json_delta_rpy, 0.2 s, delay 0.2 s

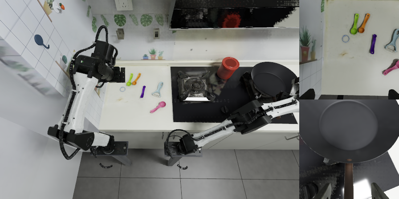R 235 -728 176, 62 -28 -73, -33 -94 8, 53. L 275 152 303, 48 -1 -88, 1 -100 2, 94. Camera -168 -45 887, 48 3 -88, 2 -100 -2

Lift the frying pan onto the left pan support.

{"right": {"position": {"x": -0.6, "y": 0.5, "z": -1.8}, "rotation": {"roll": 0.1, "pitch": 0.1, "yaw": -0.1}, "grip": 0.55}}
